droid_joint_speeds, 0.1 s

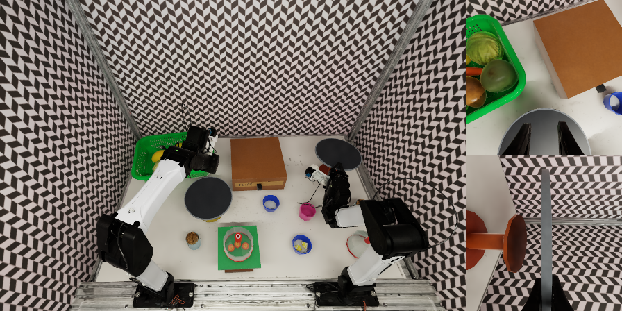R joints 4 97 27 66 29 -88, 419 -358 158, 90 -43 -7, 7 -3 100, 7. L joints -22 91 86 -47 1 -2, 396 147 235, 56 -24 -79, -35 -94 4, 27. Camera -111 55 892, 63 1 -77, 0 -100 -2

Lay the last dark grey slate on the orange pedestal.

[0.04, 0.24, -0.01, 0.26, 0.14, 0.02, 1.00, 0.00, 0.00, 0.00, 0.00, 0.00, 0.00, 0.72]
